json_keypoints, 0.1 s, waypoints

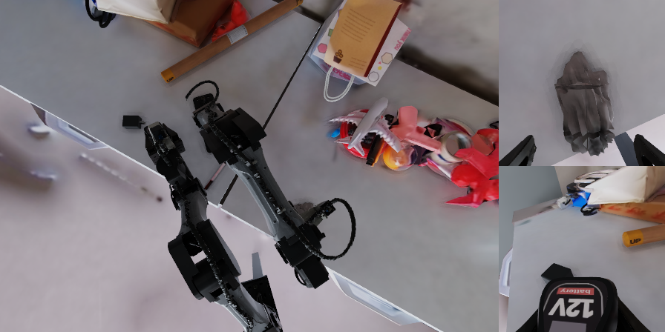R -163 307 79, -28 95 -16, 95 24 -19, 55. L 164 -74 85, 28 8 -96, 32 -95 1, 90. Camera 47 3 812, 5 16 -99, 96 -28 0
{"right": {"points": [-129.3, 193.7, 98.3, -198.4, 298.1, 85.9, -126.8, 316.6, 71.3]}, "left": {"points": [130.4, -83.8, 199.6, 181.0, -126.2, 85.2, 146.0, -21.5, 84.2]}}

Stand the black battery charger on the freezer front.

{"right": {"points": [-130.0, 193.8, 95.2, -183.8, 301.2, 78.6, -150.3, 311.1, 71.9]}, "left": {"points": [131.2, -83.2, 200.6, 180.5, -127.3, 86.1, 146.2, -21.4, 84.6]}}
